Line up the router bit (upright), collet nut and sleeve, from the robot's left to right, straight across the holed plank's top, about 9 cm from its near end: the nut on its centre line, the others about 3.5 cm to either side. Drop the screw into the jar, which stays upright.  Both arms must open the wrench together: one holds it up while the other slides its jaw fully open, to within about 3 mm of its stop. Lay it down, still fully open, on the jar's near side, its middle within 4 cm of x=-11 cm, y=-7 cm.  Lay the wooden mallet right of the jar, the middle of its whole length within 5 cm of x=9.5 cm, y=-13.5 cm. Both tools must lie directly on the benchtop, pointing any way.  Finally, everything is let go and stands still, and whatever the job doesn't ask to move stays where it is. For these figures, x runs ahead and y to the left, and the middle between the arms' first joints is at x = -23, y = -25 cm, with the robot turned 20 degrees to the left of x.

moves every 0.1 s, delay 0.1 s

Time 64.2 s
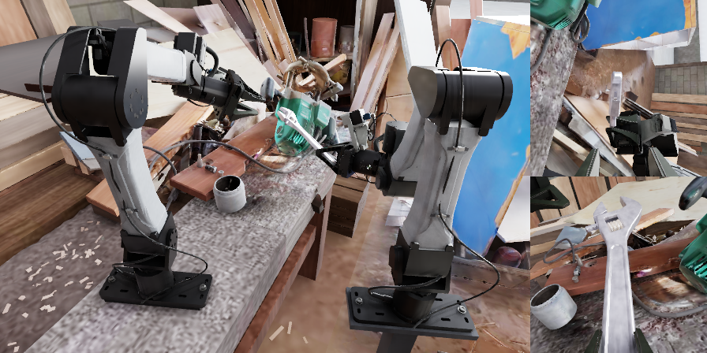C534 R530601430419509557558521579022 L495577440586540533544411493038

R479490463506490493490 L457515552516495522500
R478489462508491492490 L459517554518496523500
R476492461507492492490 L461519553518496523500
R474494459507492491490 L460523555517495525500
R481494471507493493490 L463524546513494523500
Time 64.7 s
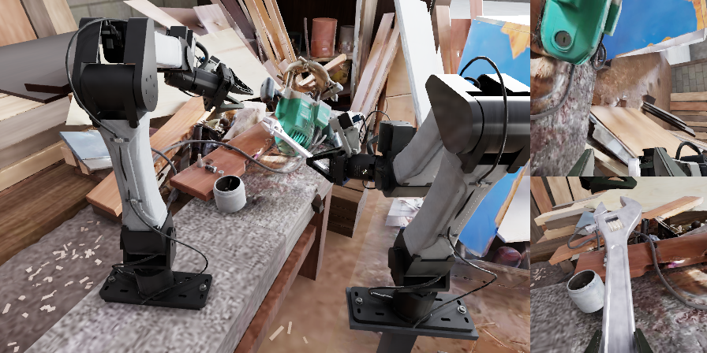C534 R521599415415516550552517583022 L487578453582545536553417482044

R480496473505494493490 L464525547513494523508
R477500471502495492490 L464526550513494524508
R472501464501494492490 L462529555513493525500
R479498473503495494490 L463529547511493523500
R479502477501497493490 L463531548511493524500
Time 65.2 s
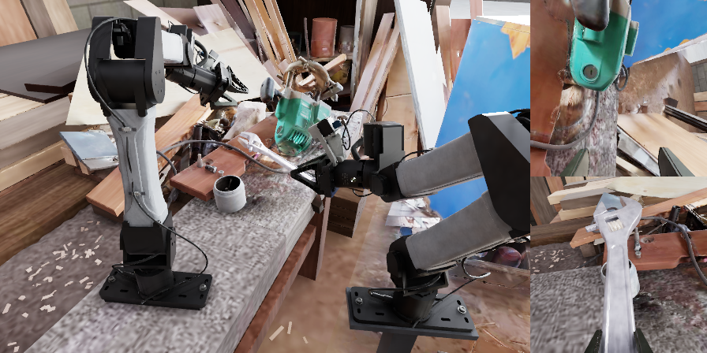C534 R512598402413525544547512587022 L482581465576550541562427473051

R476509477498498490490 L464531552512493525500
R470510473497497489490 L463533557513493526500
R479503484499499493490 L465531547510493524500
R480504493500502493490 L466532549511493524508
R476506497500503492490 L467531553513493525508
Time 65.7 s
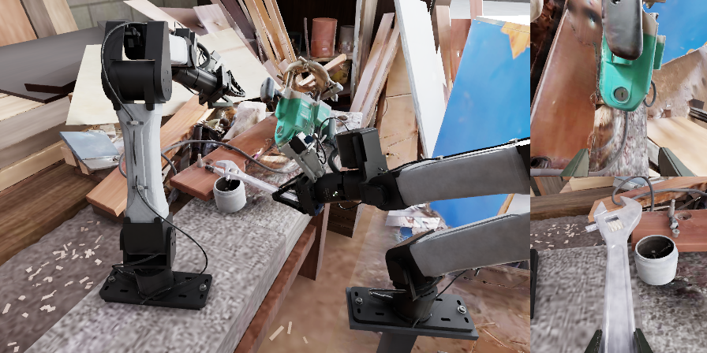C534 R502604390416539537544509589022 L479587477570555545571438467053

R469512494498502491490 L467535559514493527500
R470515500499502491490 L468540560513492528505
R473515507501503493490 L470541560513492529500
R474518510502503494490 L473540558513493529500
R478520508501501494490 L477540557514493529500
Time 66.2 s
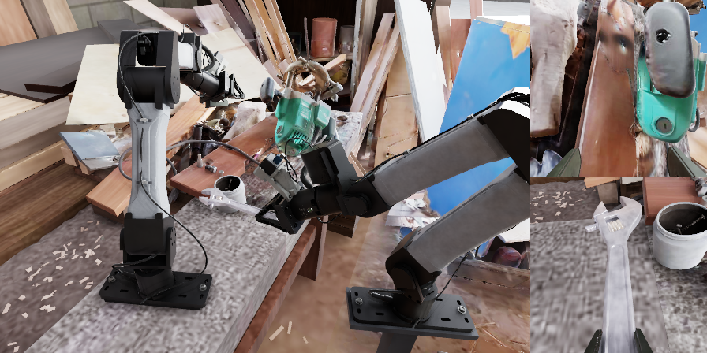C534 R493617387424554536546505589022 L476594494560559554580454461064

R482520507501499495490 L477541556514493529500
R483518506501498496490 L477542555513492529500
R484512505502497498490 L478542551512492528508
R486507503501497500490 L478539546511491526508
R486501503502497502490 L477535540510491525500
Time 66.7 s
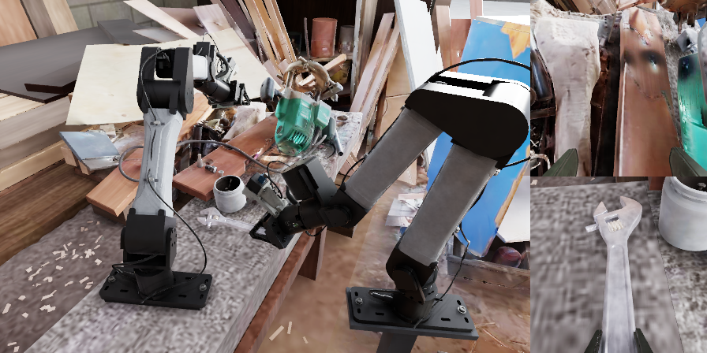C534 R491629389430562537548502588022 L479603510550560562586474456069

R487500502502497502490 L476530536509491523500
R488501500502496501490 L475527532508491521500
R489500499501496501490 L474525529507492520500
R490498499501496502490 L474524524506492518500
R489499500502496502490 L473522520504492517500
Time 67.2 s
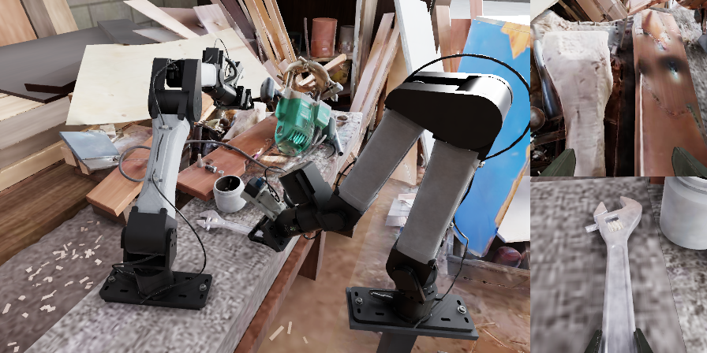C534 R490631389431562537548501588022 L480608517544560566588485455071

R489502500502496502490 L473521517503492516500
R491506499501496502490 L474520515503492515500
R492508498501496501490 L474522513502492514500
R493508496500496501490 L474523513502492514500
R495507495500496500490 L476520512502492513500
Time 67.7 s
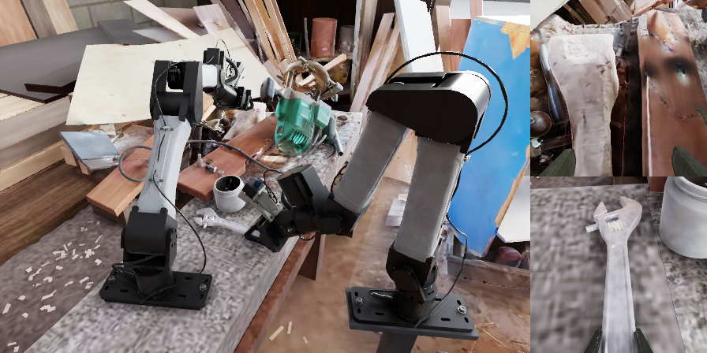C534 R488632391429559539548500588022 L480609519542560568589489455071

R496505495500496500490 L478512510502493511500
R496503494500496500490 L481503508503493508500
R497503494499496500490 L485496507503494506500
R497503494499496499490 L489497504501495504500
R497503494499496500490 L493498502500497502500
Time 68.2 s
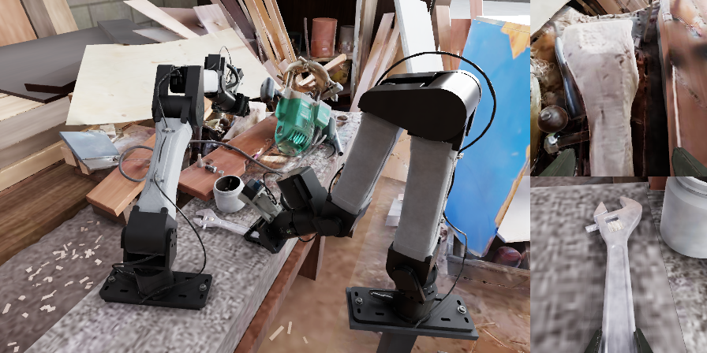C534 R487633391429558539548500588022 L476614521533563570591498458071

R497503494499497500490 L497499500
R497502494499497500490 L499502498
R498501496 L501502498
R499501497 L501501498
hold
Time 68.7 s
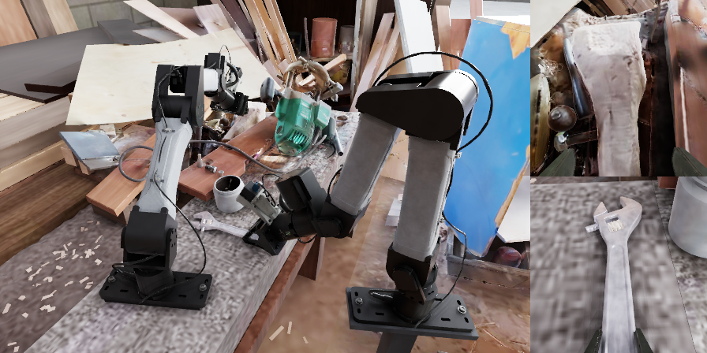C534 R487633390428558537546501589022 L475613522531563571592500460071

hold
hold
R499499500500500500524 L501503504501500499500
R498498501501500501524 L502506509502500499500
R499489501502500502518 L503511520505501498500
R501482502502501502500 L505516530508501498500
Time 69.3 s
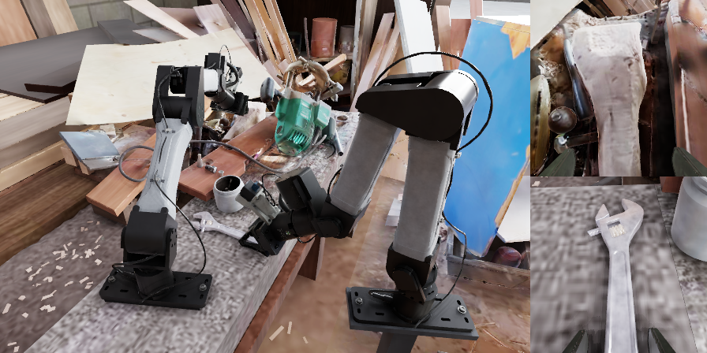C534 R486633390427557536545501589044 L475613523531562572592501460071

R505471501503501503500 L506524528507502498500
R506461501504501505500 L505528523505502498500
R512459500503502503500 L504529513501502498500
R517460500502503501500 L504527505499502499500
R523461500500505498500 L503522500498502499500
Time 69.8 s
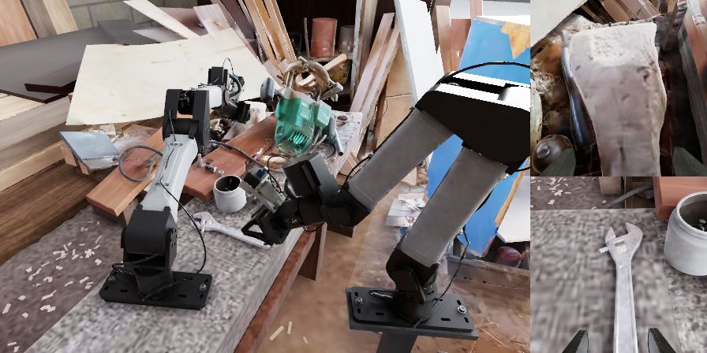C534 R489622387425556536544501590044 L476624532531558575592502460071

R526459502500507497500 L503518499498502499500
R523461504501507498500 L503514500
R525462504501508497500 L503515500498502499500
R530466503499508495500 L503515499
R530467503500509495500 L503514499
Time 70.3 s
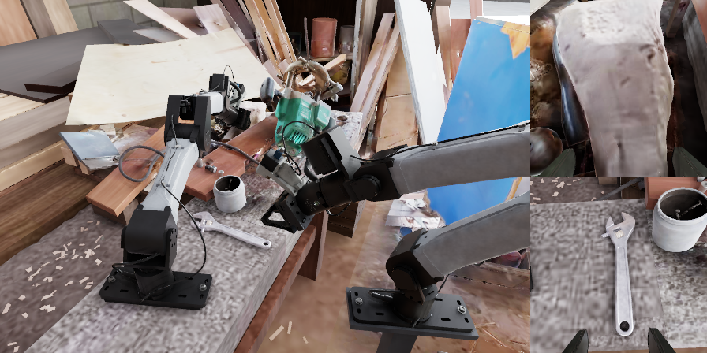C534 R500611382432565534547503588044 L476630532531560574592501460071

R529464504500509495500 L503511498
R530466502500508494500 L503511498
R530467503500508494500 L503513497498502499500
R521474505502506497500 L503513496497502499500
R517478505502506497500 L502513497497501499500
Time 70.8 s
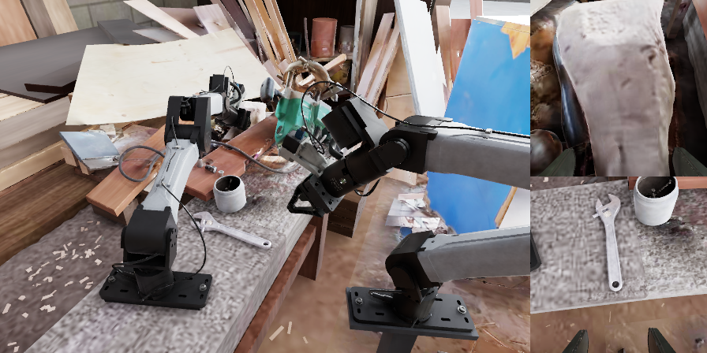C534 R512600379440572535553503584044 L476630533531559574592502460071

R518483502501505496500 L503512497498501499500
R518482501501505496500 L502510498
R516482503502505497500 L502506498
R514484504502504498500 L501506498
R513487504502504498500 L500506498
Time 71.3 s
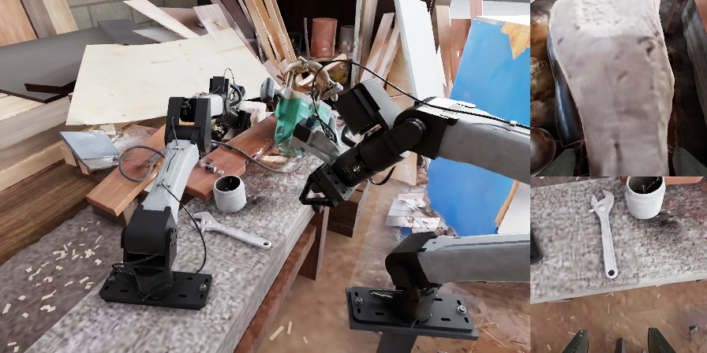C534 R517595377444575535556502583044 L476632532532560573591501459071

R512488503501504498500 L500503499
R511488501501503498500 L500502498
R511488501501503498500 L500502498
R510489501501503498500 L499502499
R508490502502503499500 L499502498
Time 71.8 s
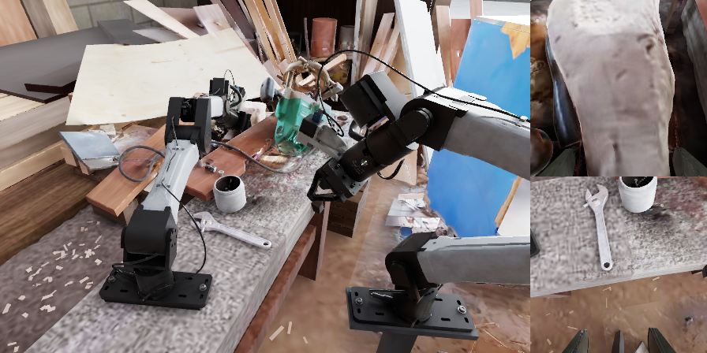C534 R521593377448577535557502582044 L476632532533559574591501459071

R506492503502503500500 L499502498
R505493503502503500500 L499502498498500500460
R505494503501503499500 L499502498498500500460
R505494503501503499500 L499500500499500500460
R505494503501503499500 L499500500499499500460
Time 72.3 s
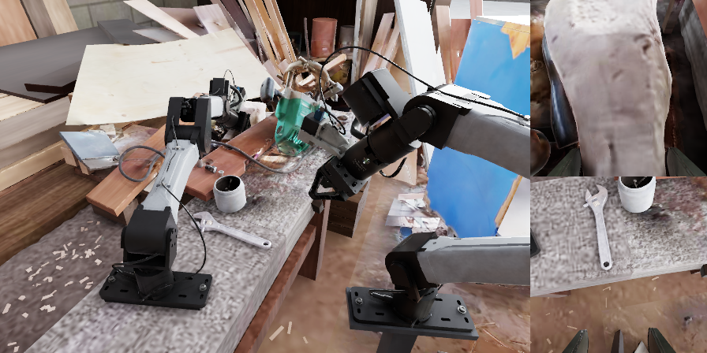C534 R521592377448577536558501582044 L477632532534559573591500458063

R504496504 L499500500500499500460
R504499503
R503500502
R502500501
hold
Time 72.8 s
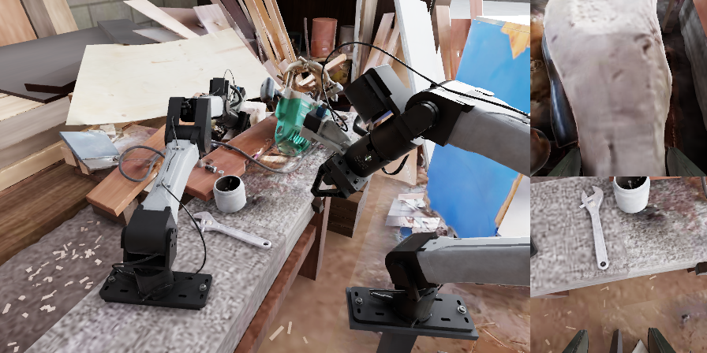C534 R522591377449577537559500581044 L477632532534559573591500458063

hold
hold
hold
L500497500
L500493501
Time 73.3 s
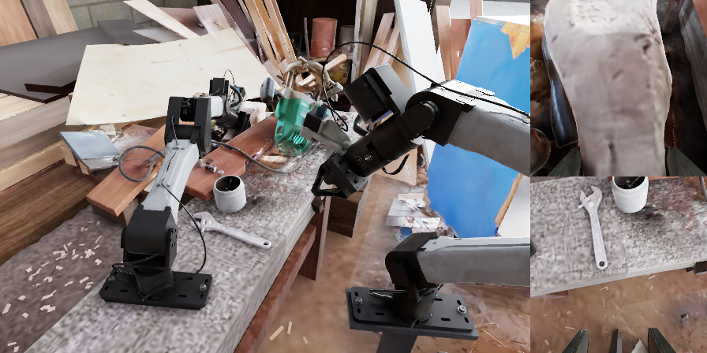C534 R522591377449577538560500580044 L477632532534559573591500458063

L500487502502500500490
L500483504503500500490
L500484504503500500490
L500484504504500500490
L500484504504500500490
L500485503
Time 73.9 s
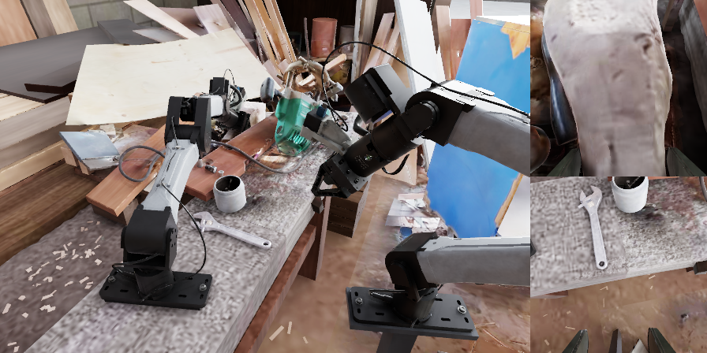C534 R522591377449577538560500580044 L477632532533560573591500458063

L500485503
L500485503
L500486503
L500486503
L500481502503500500490
L500475502504500500490
L500461502506500499490
L501447503509500499490
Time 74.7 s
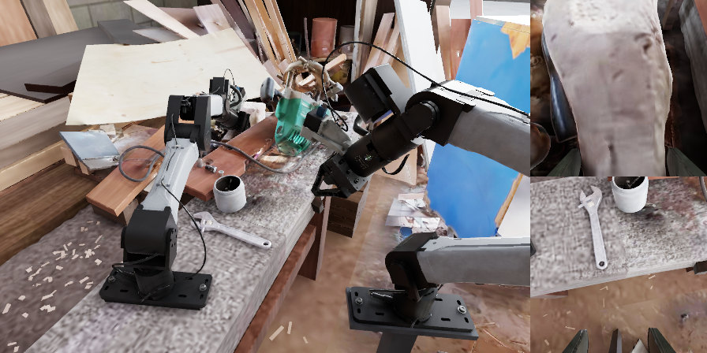C534 R522591377449577538560500580044 L477632531533561572591499459063

L501425506514501499490
L501427508514501499490
L501428508513501499490
L502408508517501498490
L501408509517501498490
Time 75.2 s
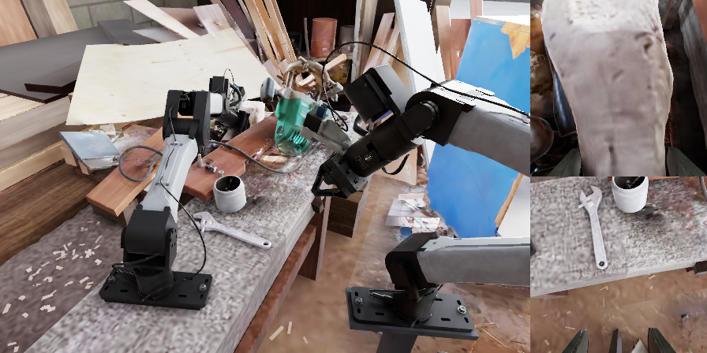C534 R522591377449577538560500580044 L476631530532561572591500459063

L501411509516501498490
L502416510516501498490
L502420511516501499490
L502420511516501499490
L502420511516501499490
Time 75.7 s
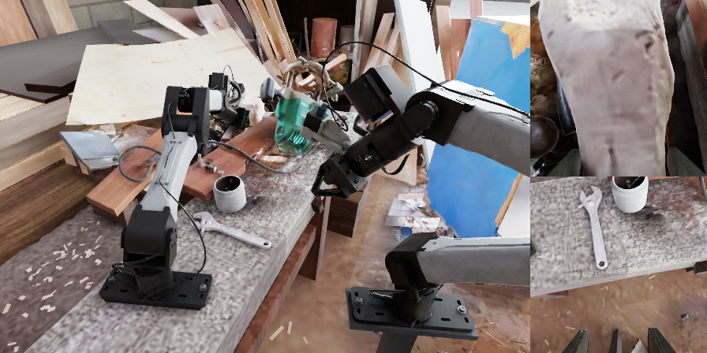C534 R522591377449577538560500580044 L476628529532561572592500460063

L502422511516501499490
L502425512516501499490
L503430512516502498490
L503419510517502498490
L502413507517502498490
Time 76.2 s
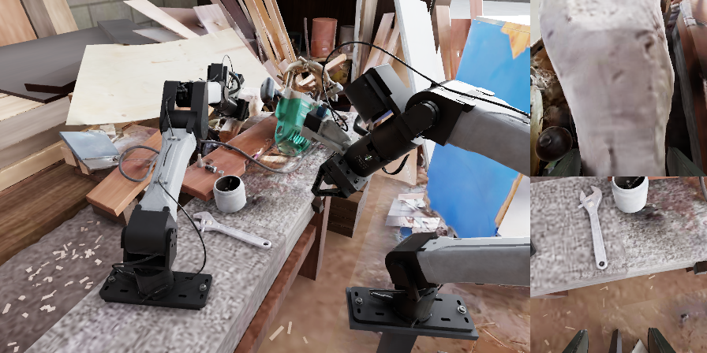C534 R522591377449577538560500580044 L476618530532557576592502460063

L500416498516502498490
L497425491515501499490
L491447477509501499490
L484474466
L480506461494501500490
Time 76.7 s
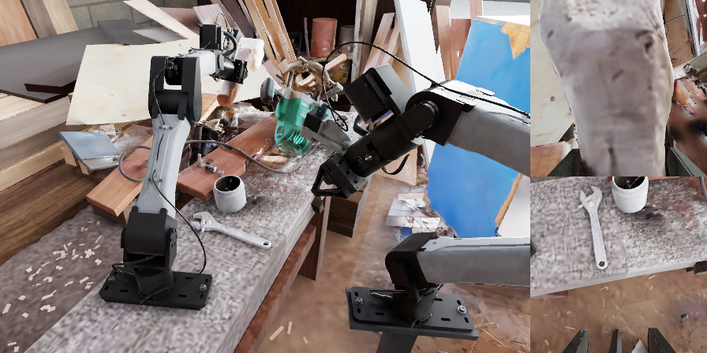C534 R522591377449577538560500580044 L475580527533536587592509461063

L478526462491501501490
L479536463489502501490
L481535462490502501490
L484527461493503500490
L485518460495503500490
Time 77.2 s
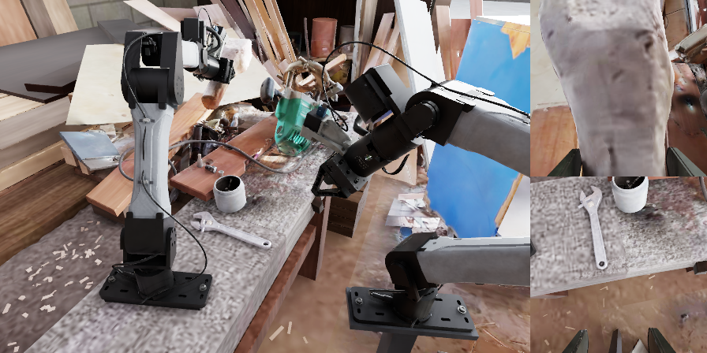C534 R522591377449577538560500580044 L466579511532542585593505463063

L486513460496504500490
L485514460496504500490
L485519461496504500490
L485525461494504500490
L486529461493504500490
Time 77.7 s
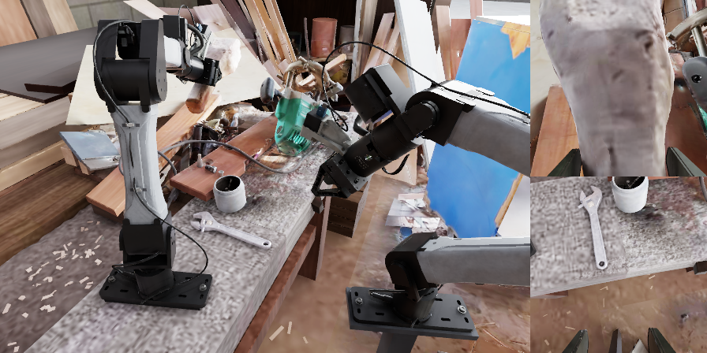C534 R522591377449577538560500580044 L458575494532541585593505463063

L487530461492505500490
L489530460491505500490
L490530458491506500490
L492531458491506500490
L500532458491507499490
